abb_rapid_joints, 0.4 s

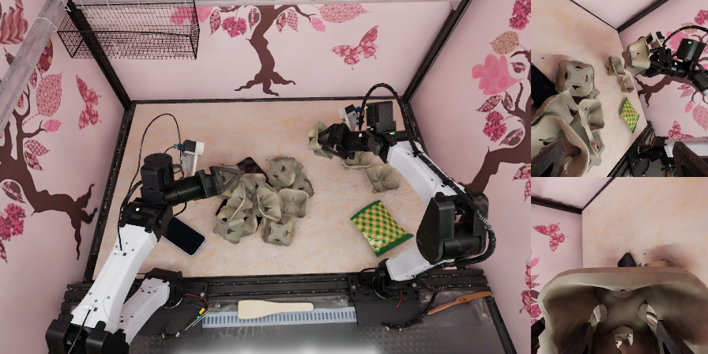R joints 6 91 69 -28 -44 34, 385 -145 204, 38 75 -54, 1 -59 -80, 53. L joints -12 52 42 -17 44 -39, 248 127 254, 46 -82 -34, -31 -50 81, 92. Camera -126 47 917, 49 -2 -87, -4 -100 0
T_ROB_R: MoveAbsJ [6.3,90.8,69.2,-27.7,-44.5,34.3], vmax, fine, tool0;
T_ROB_R: g_MoveTo 52.5;
T_ROB_L: MoveAbsJ [-12.2,52.1,41.7,-17.4,44.4,-39.0], vmax, fine, tool0;
T_ROB_L: g_MoveTo 92.3;

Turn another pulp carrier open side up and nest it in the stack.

T_ROB_R: MoveAbsJ [3.6,94.2,75.7,-46.5,-34.5,20.4], vmax, fine, tool0;
T_ROB_R: g_MoveTo 65.3;
T_ROB_L: MoveAbsJ [-6.8,40.4,39.7,-40.7,41.0,-16.9], vmax, fine, tool0;
T_ROB_L: g_MoveTo 92.6;
